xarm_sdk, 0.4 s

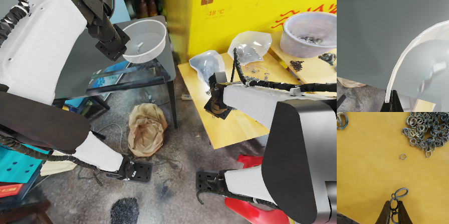R 308 -188 26, 20 -16 -97, -55 -84 2, 13. L 431 236 278, 50 25 -83, 74 -62 27, 3. Camera 44 -36 548, 43 15 -89, 12 -99 -11
right.set_servo_cartesian([307.6, -187.9, 25.9, 178.5, -14.6, -32.9])
right.set_gripper_position(120)
left.set_servo_cartesian([431.1, 236.3, 278.0, 162.2, -29.5, 59.3])
left.set_gripper_position(25)

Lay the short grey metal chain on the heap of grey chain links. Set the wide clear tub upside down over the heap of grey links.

right.set_servo_cartesian([354.2, -224.8, 73.6, 179.7, -15.2, -32.9])
right.set_gripper_position(85)
left.set_gripper_position(5)
